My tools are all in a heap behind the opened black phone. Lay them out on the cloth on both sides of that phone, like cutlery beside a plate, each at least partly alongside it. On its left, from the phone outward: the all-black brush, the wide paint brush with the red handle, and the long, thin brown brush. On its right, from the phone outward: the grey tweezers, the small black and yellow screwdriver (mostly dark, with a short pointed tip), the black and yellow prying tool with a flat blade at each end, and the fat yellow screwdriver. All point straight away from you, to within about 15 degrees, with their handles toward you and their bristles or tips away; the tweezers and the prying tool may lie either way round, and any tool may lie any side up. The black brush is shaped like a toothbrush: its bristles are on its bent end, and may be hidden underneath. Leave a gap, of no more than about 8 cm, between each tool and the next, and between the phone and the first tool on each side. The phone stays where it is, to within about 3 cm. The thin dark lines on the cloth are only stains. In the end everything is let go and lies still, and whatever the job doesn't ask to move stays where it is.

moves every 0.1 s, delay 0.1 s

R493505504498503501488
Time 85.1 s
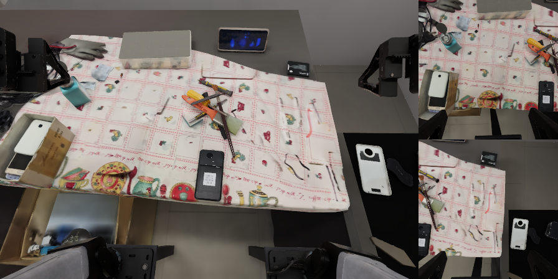C565 R575566305501589545600499500095 L436564306500588547600500500095

R487510507497506501488
R477518513494510503482
R473524516492515504488
R477523515492517503494
R478523515493520503488
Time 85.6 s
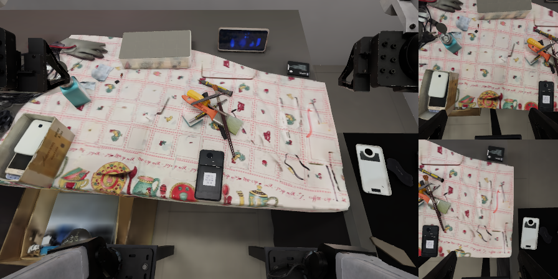C565 R564573310500592538600502495072 L436564306500588547600500500095

R478523515493522504488
R479521514494520504494
R477522515493520504488
R476521516494521505488
R477517515495519504494
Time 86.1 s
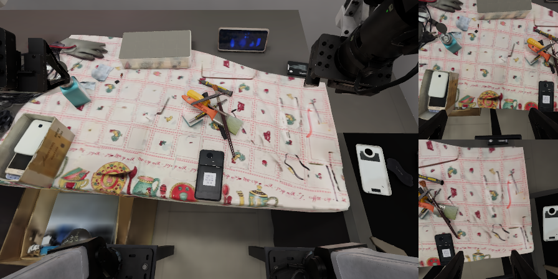C565 R554583315502596527596505474049 L436564306500588547600500500095

R476516516496520505488
R474515517497521505488
R475514516497519505494
R473516517497519506500
R472517517496520507500
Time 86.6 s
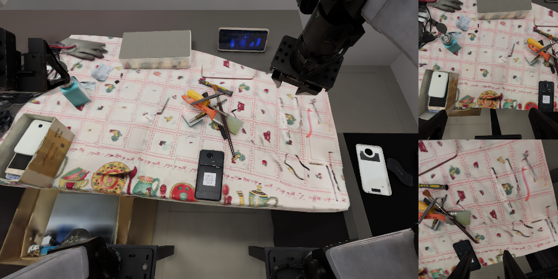C565 R543591321501598520589508454038 L436564306500588547600500500095

R473515516497518507500
R470518516496518508500
R468519515496519509500
R470517514496517508500
R468518515496518509500
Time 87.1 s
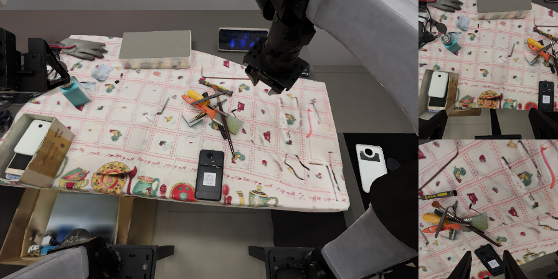C565 R532600328497599516576513436038 L436564306500588547600500500095

R467519516496518510500
R469518514497517509500
R467520514497518509500
R466520514497518510500
R468518515498517509500
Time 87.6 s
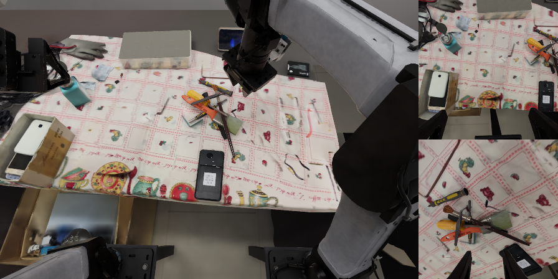C565 R521609334490599514560517422038 L436564306500588547600500500095

R471516514498516509500
R476513512498514508500
R479510510498512507500
R482509508498510505500
R485508506498508504500
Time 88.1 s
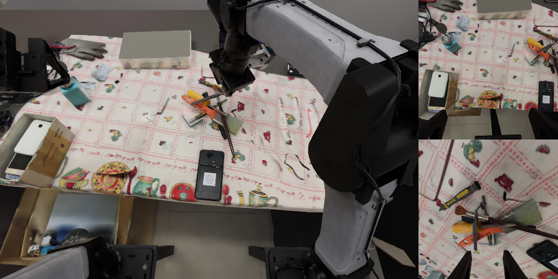C565 R512614339484597515545521413038 L436564306500588547600500500095

R487507504498506503500
R491505501498504502500
R492505501498503502500
R491505501498503502500
R490507502498504502500
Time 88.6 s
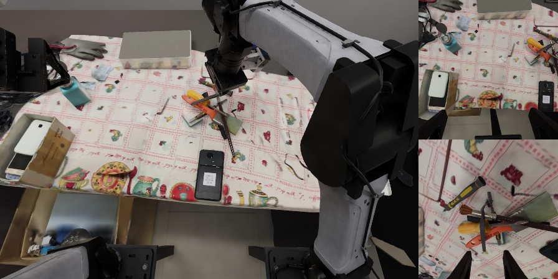C565 R509616340481597517539523411038 L436564306500588547600500500095

R489508502498504502500
R492506500498503501500
R494504499
R496502499
R497502498
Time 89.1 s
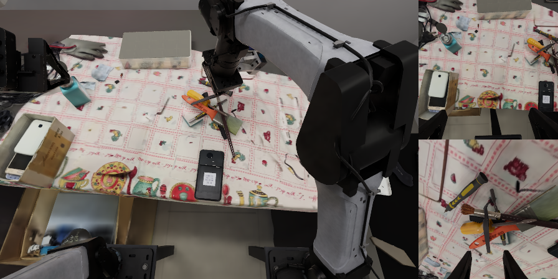C565 R507617341480597517535523409038 L436564306500588547600500500095

R497502498
R498503497
R498503497
R499502497
R500501498
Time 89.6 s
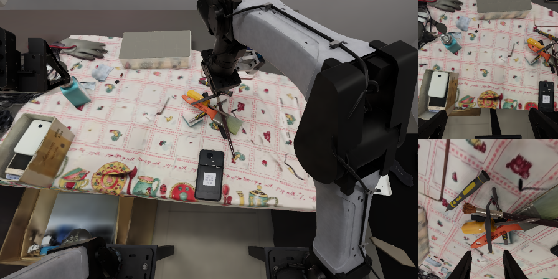C565 R506618342480596517535523409038 L436564306500588547600500500095

R501500498
R501500498
hold
hold
hold
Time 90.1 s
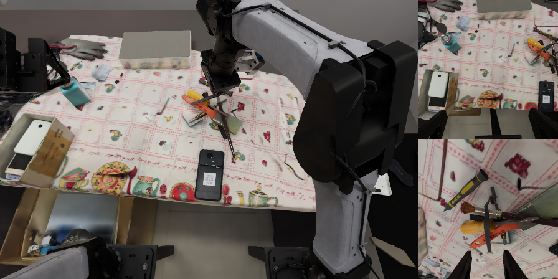C565 R506618341480597516535522409038 L436564306500588547600500500095

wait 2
R499509502
R499518504
R499519504
R498522503
R498522504
R498520504
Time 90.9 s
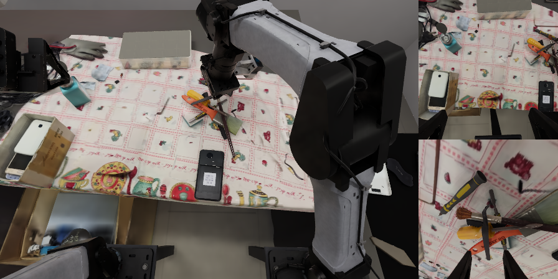C565 R506623342481597515535521409038 L436564306500588547600500500095

R498519503
R498517502
R498513502
R498512501
R498513501
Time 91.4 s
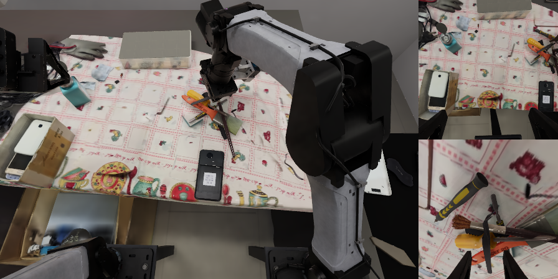C565 R505627343481597516535522409038 L436564306500588547600500500095

R498515500
R499515499
R499513499
R500509499
R500507499
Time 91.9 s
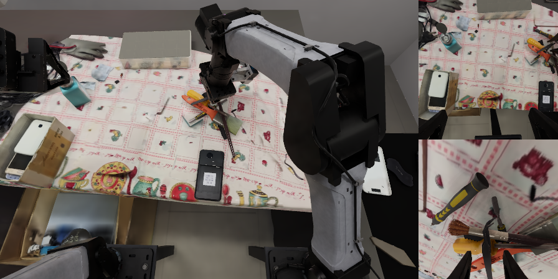C565 R505629343481597516535522409038 L436564306500588547600500500095

R500506499
R500506498
R500505498
R500503499
hold
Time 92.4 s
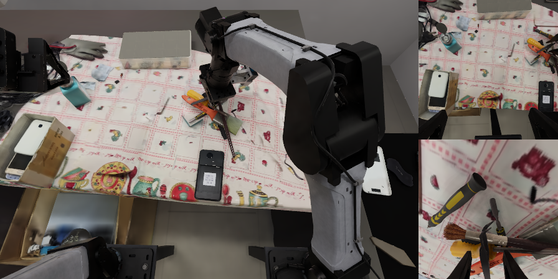C565 R505631343481597515535521409038 L436564306500588547600500500095

hold
hold
hold
hold
R501499500500500500462
R501499500500500500462
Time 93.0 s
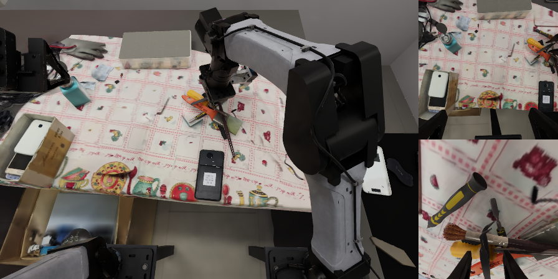C565 R505631343481597516535522409016 L436564306500588547600500500095

R500499500500500500484
R500499500500500500487
R500499500500500500487
R500499500500500500487
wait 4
R500492501
R500485501
R500478501
R500473502
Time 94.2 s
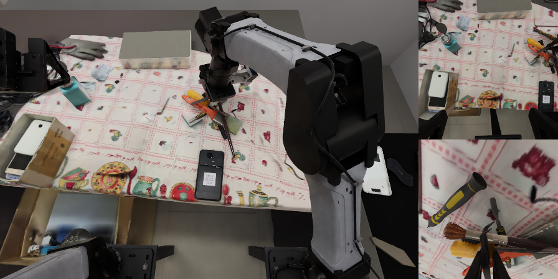C565 R505629343481597516535522409014 L436564306500588547600500500095

R500478501
R501485499
R501491498
R501492498
R501492500
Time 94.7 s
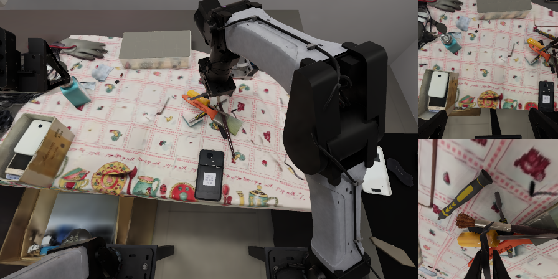C565 R505626344481597515535522409014 L436564306500588547600500500095

R500492500
R500492501
R500492502
R499493502
R500494501
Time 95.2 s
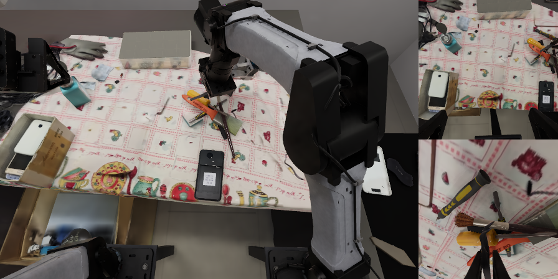C565 R505625343481597515535521409014 L436564306500588547600500500095

R500495501
R500496501
R500496501
R500496501
R500496501
R500496501
R500497501
hold
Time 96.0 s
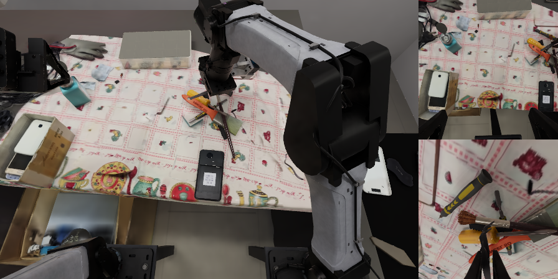C565 R505624344480597516535522409014 L436564306500588547600500500095

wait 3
R500496499
R500492499
R504492492500494499490
R508495485499489498490
R513501474498482496490
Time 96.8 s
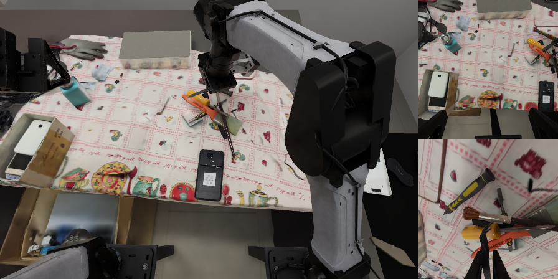C565 R505621343480596517538524411014 L436564306500588547600500500095

R516508465496477495490
R518514461495473494490
R518515462496472494490
R519514463497471494490
R519513464498471494490
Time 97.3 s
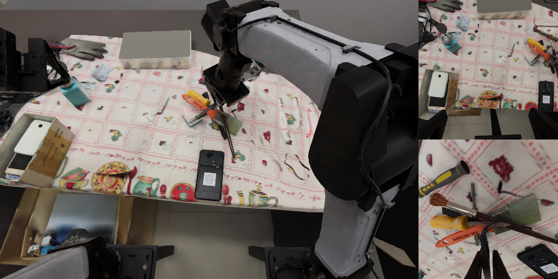C565 R512622329483598507563516424014 L436564306500588547600500500095

R518511467499471495490
R517512468499471495490
R518513468500470494490
R518514467500470494490
R520514467501470493490
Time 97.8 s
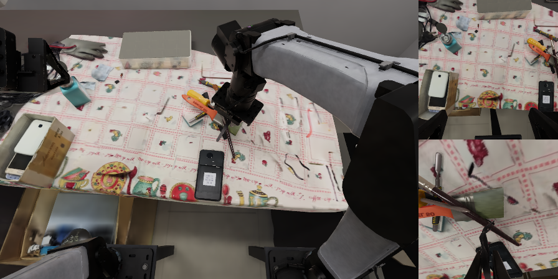C565 R518623315487599500585511449014 L436564306500588547600500500095

R520513468502470493490
R519513467502470492490
R518513467503470492490
R517517470503472493490
R516520474502475493490
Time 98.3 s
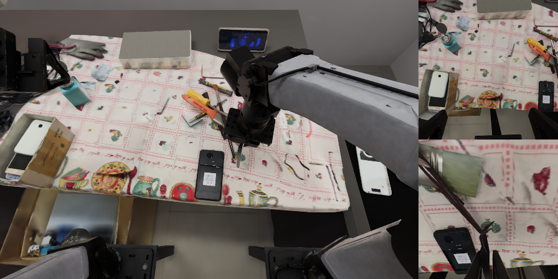C565 R525625302493600499598507481014 L436564306500588547600500500095

R512518485502482495490
R507521492501487496490
R504523497501491497490
R503525497501494497490
R503524497500495497490
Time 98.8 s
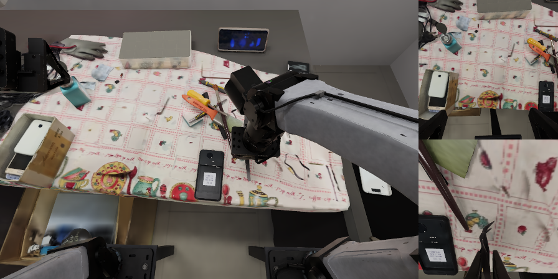C565 R528630298496600501600504495014 L436564306500588547600500500095

R503522497500496497490
R503520497499497497490
R503521496498497497490
R503522496498497497490
R504524495497498497490
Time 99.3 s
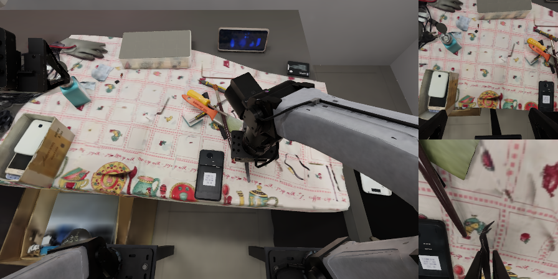C565 R528633298495600503600505498014 L436564306500588547600500500095

R504523494497498496490
R504521494497498496490
R504518494497498496490
R504517494496498496490
R505517493496499496490
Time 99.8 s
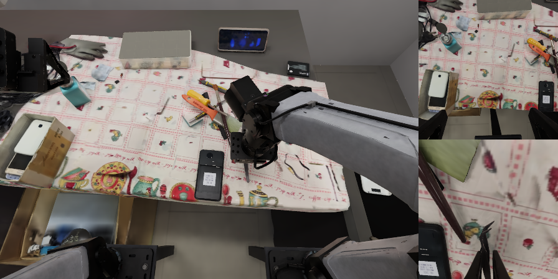C565 R527634299495600504600505498014 L436564306500588547600500500095

R505516493496498496490
R504514493496499497490
R502507496498499498519
R501503499500500499519
R500501500500500500516
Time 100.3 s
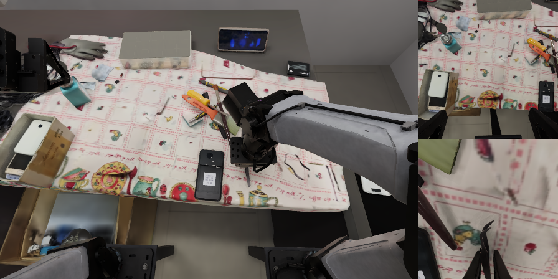C565 R528638297498600501600502499031 L436564306500588547600500500095

hold
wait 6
R500489500
R500478500
R499465505500497500500
R497455512502494501500
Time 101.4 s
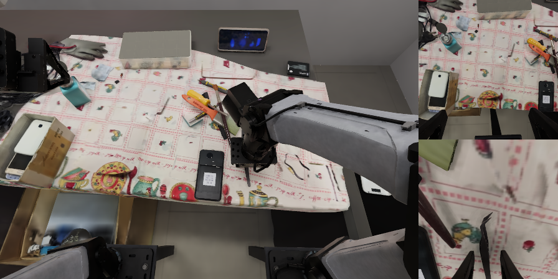C565 R528636297499600499600501500032 L436564306500588547600500500095

R495461525503487501500
R495472533503481501500
R499486525502484499500
R500496527500481498500
R499497530501478498500
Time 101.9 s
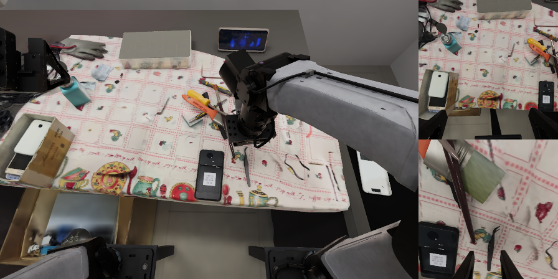C565 R525627307498600503598502518032 L436564306500588547600500500095

R498495530502482499500
R497493535503481500500
R496493537503478500500
R497494531503482501500
R496495533503481501495
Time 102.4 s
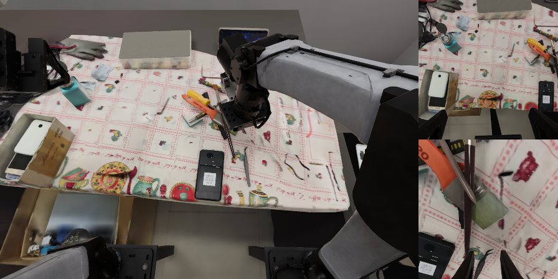C565 R523627322497600505591501541032 L436564306500588547600500500095

R495495534502478501495
R495494532502482501500
R495495534502480502500
R495495533501478502500
R495495528501482502500
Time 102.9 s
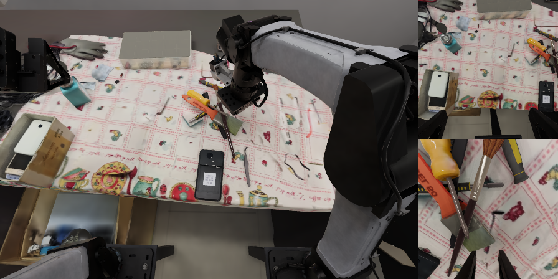C565 R521626335496600507579499561027 L436564306500588547600500500095

R494496529501481503500
R494496525500480503500
R493495526500482503500
R495496523499483503500
R496497516498485503500
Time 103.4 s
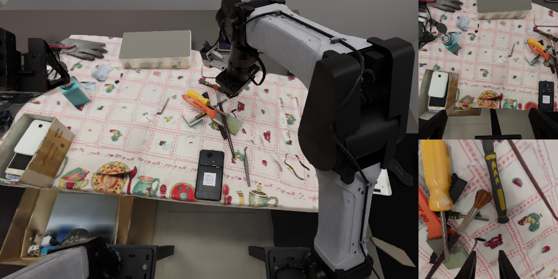C565 R518626347494599510564497577027 L436564306500588547600500500095

R496497513498487503500
R497498510498489503500
R497498508498491503500
R498498506498493503500
R498498506498494503500
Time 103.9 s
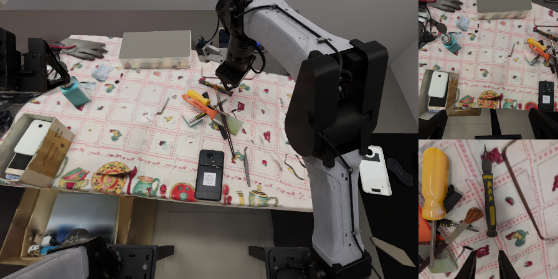C565 R517626353492599509553497585027 L436564306500588547600500500095

R498498506498495503500
R498498507498495504500
R498499505498496503500
R499499501498497503500
R499499499498498503500
